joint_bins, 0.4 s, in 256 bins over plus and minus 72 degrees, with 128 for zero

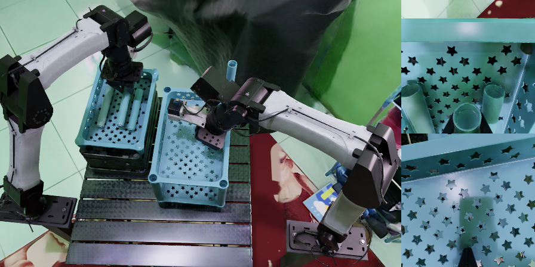R joints 60 97 88 -57 -9 -19, 180 -37 191, 7 44 -90, 99 -16 0, 0. L joints -33 120 115 -87 1 -33, 330 184 145, -5 1 -100, 0 -100 -1, 21. Camera -223 -80 950, 48 4 -88, 10 -99 1

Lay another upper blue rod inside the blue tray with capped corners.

128 128 128 128 128 128 0 128 127 128 128 127 129 98
